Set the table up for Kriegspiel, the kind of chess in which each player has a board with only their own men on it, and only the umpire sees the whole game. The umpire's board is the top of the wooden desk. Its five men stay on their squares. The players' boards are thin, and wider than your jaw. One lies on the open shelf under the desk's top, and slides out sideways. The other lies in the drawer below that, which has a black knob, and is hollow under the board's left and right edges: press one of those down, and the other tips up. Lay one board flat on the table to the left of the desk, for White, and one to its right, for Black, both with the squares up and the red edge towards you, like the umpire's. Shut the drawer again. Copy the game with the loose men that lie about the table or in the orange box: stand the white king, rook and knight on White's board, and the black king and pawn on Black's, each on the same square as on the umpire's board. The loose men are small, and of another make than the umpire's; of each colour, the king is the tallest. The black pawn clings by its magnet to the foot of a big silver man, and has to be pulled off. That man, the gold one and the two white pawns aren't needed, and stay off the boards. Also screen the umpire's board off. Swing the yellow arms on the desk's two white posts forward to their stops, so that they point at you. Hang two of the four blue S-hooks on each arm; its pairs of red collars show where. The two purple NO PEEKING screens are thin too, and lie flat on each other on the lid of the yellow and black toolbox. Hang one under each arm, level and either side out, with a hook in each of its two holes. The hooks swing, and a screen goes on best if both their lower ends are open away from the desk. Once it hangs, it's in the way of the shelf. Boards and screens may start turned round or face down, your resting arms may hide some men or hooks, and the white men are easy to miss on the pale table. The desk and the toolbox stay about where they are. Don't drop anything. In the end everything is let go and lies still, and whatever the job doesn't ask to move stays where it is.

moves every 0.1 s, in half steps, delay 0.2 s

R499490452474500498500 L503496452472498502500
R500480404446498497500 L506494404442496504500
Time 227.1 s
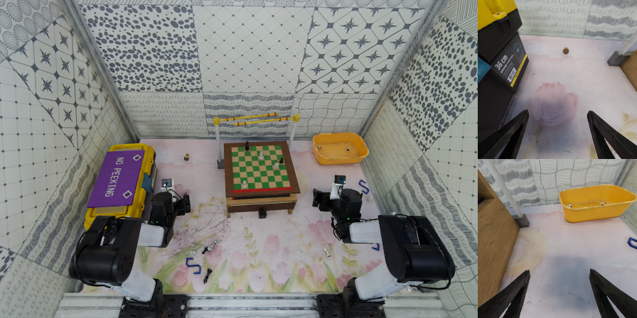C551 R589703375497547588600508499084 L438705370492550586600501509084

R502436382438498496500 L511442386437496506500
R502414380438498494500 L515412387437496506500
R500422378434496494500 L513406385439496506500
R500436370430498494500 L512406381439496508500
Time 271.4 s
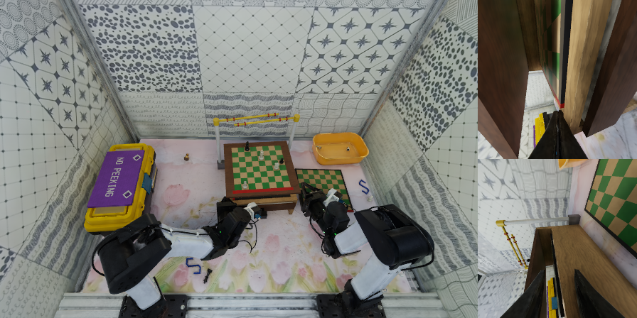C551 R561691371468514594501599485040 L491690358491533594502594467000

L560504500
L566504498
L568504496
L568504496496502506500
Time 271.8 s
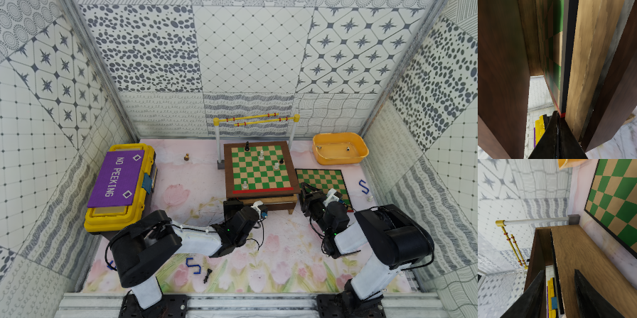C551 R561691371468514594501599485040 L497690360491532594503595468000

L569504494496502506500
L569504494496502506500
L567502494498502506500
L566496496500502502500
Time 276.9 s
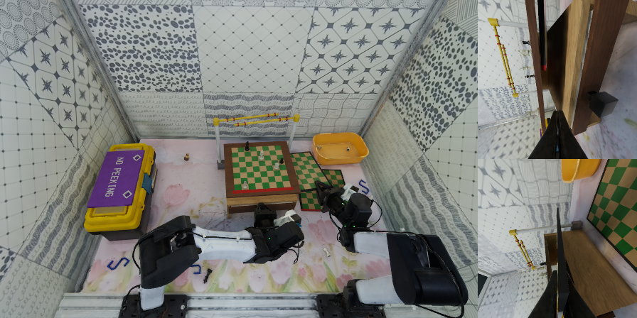C551 R575683371463518591499598480006 L521682348494532594502595468000

R586490496510496493495
R584482503513502491495
R582476507515508487495
R552474507515506485495
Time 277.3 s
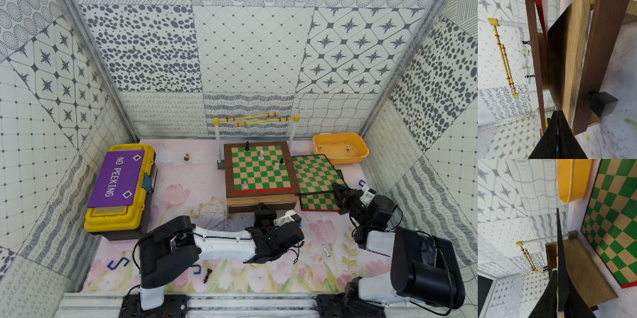C551 R590684370464519591496598478006 L521682348494532594502595468000

R530472508517504485495
R511472509517500485495
R509472509517500485495
R509472509517502485495
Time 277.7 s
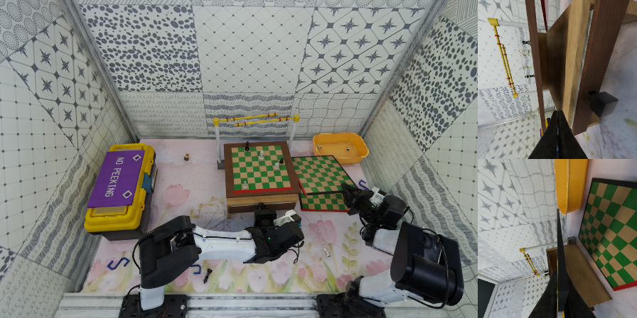C551 R597685370466520592495597477006 L521682348494532594502595468000

R508472507517502485495
R508472507517502485495
R508474507515502487495
R508478507513502491495
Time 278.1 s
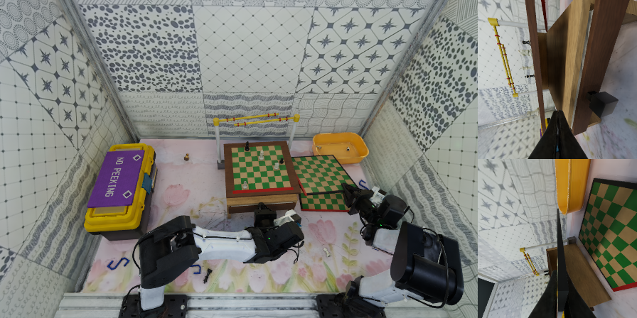C551 R597684370466519592496598478006 L521682348494532594502595468000

R508480505510502495495
R506482504508502497495
R502484504508502499495
R496482502508498501495
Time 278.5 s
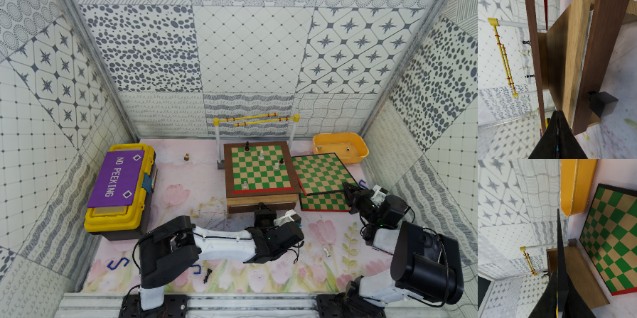C551 R599684370468518593501598481006 L521682348494532594502595468000

R494486502506496500495
R492492499
R492498499
R494498498
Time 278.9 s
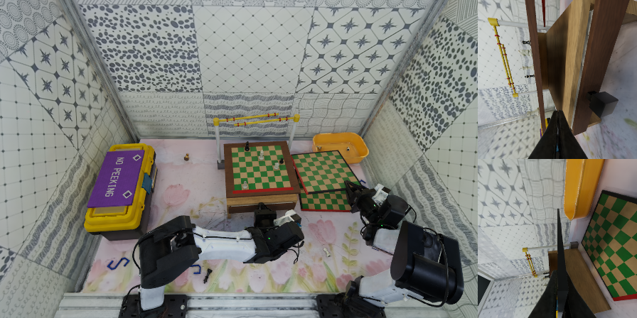C551 R600682371470515594503599485006 L521682348494532594502595468000

R496500498
R496500498
R496500500
hold
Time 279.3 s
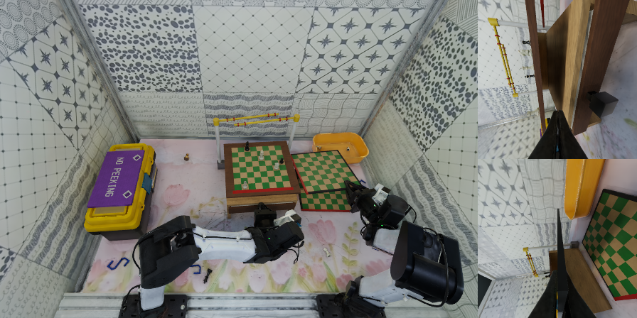C551 R599681371469515594502599485006 L521682348494532594502595468000

hold
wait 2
R516452493514506499495 L507480490496504468536
R533402486528512498495 L511460481494508435536
R506356468542504495495 L506442468492512411523
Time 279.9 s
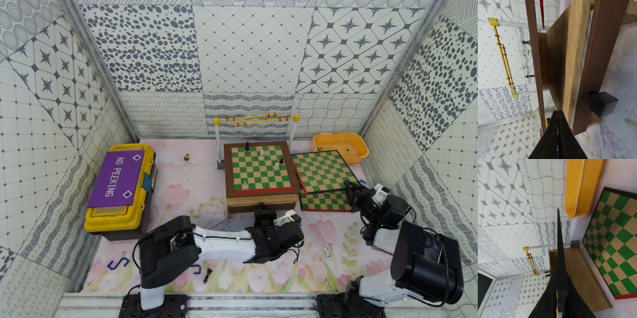C551 R599681371468515594501599485006 L521682348494533594502595467006

R471330454553492491495 L506432462492514399500
R428344443549478493495 L505438460490514399500
R406372440540468495495 L507446458488516401500
R394398439532464498495 L507448456488518403500
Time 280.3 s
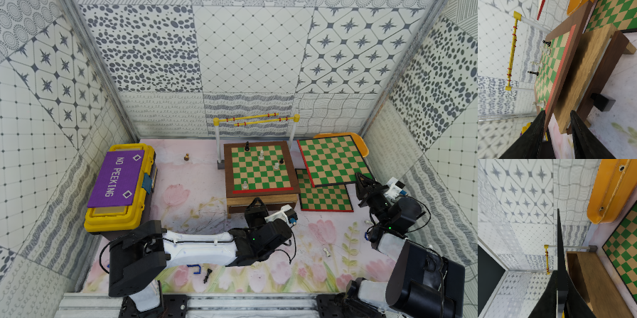C551 R600660367470495595505600506006 L518674344510534593536586464035

R394406439528464498495 L507444454488520405500
R396408437528466498495 L505438454488520403500
R398404437530466496495 L505436454488522403500
R402402442530466496495 L505432454488522403500
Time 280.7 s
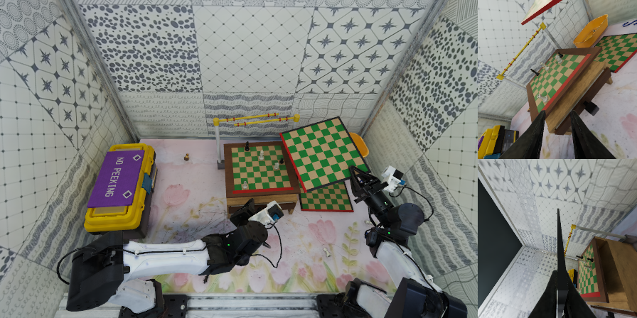C551 R583641358451478585505596528006 L515666339531529591568560458035

R403396444530464498495 L507430454488522405500
R409394444532466498495 L507424454486522405500
R413398444532468498495 L505420454486524405500
R435416454526476500495 L501418454486524405500
